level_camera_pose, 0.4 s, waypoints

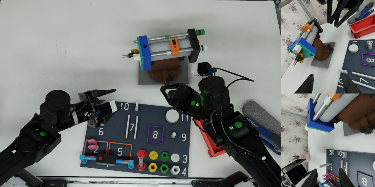R 88 797 297, -62 55 56, 62 78 -8, 33. L -69 815 277, 84 30 45, 29 44 -85, 46. Camera 990, 1 94 34, 100 -1 0
R522699324438555556562578492033 L483704319584530545529544415046

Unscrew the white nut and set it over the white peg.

R530696335430545555543588482034 L484698331593513534518566427047
